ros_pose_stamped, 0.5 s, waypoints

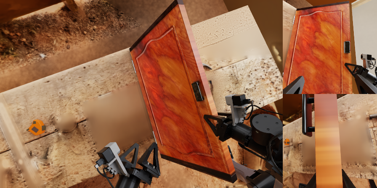R 346 -191 373, 52 32 -79, -10 -90 -43, 30. L 347 69 444, 57 -65 -50, 2 -60 80, 89. Camera 490 54 917, 2 -7 -100, -33 -94 6
right_pose: {position: {x: 0.3455, y: -0.1906, z: 0.3727}, orientation: {x: -0.940, y: 0.110, z: -0.255, w: 0.200}}
right_gripper: {position: 0.0304}
left_pose: {position: {x: 0.3469, y: 0.0691, z: 0.4441}, orientation: {x: 0.854, y: 0.144, z: 0.264, w: 0.424}}
left_gripper: {position: 0.0885}

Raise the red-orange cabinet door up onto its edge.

right_gripper: {position: 0.0259}
left_pose: {position: {x: 0.3470, y: 0.0691, z: 0.4397}, orientation: {x: 0.858, y: 0.145, z: 0.259, w: 0.420}}
left_gripper: {position: 0.0896}
